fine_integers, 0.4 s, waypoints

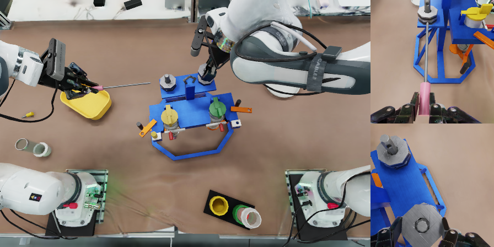R 397 -36 331, 9 26 -96, 96 -27 2, 59. L 332 367 331, 10 -59 -80, -99 -16 0, 16. Camera -14 30 934, 33 2 -94, 0 -100 -2
39705,-3571,33083,-23646,-17900,-3467,5850,33187,36697,33097,20134,-17130,6757,1565

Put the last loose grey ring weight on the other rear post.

39633,-3561,30684,-23626,-17982,-3124,1846,33221,36757,33097,20219,-17085,6717,43
